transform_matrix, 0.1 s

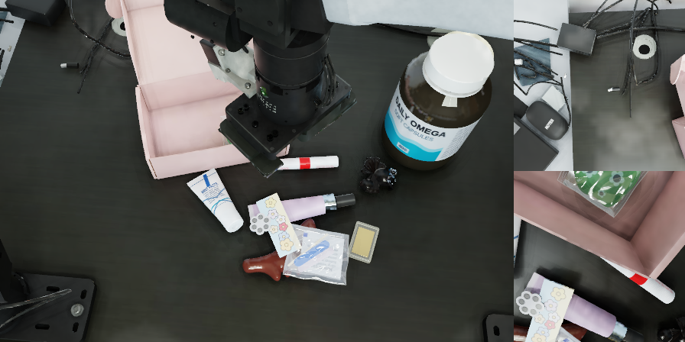R 173 13 95, 3 -3 -100, 73 -68 4, 71. L 274 351 297, 46 -1 -89, 0 -100 1, 92. Camera -98 19 556, 46 4 -89, 9 -100 0
right matrix: 0.679 0.733 0.030 0.173 0.734 -0.678 -0.033 0.013 -0.004 0.044 -0.999 0.095; gripper: 0.071
left matrix: 0.887 -0.002 0.462 0.274 0.002 -1.000 -0.009 0.351 0.462 0.009 -0.887 0.297; gripper: 0.092

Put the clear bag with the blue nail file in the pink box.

right matrix: 0.481 0.876 0.022 0.134 0.876 -0.482 0.007 -0.008 0.017 0.016 -1.000 0.108; gripper: 0.072
left matrix: 0.886 -0.002 0.463 0.274 0.002 -1.000 -0.009 0.351 0.463 0.009 -0.886 0.298
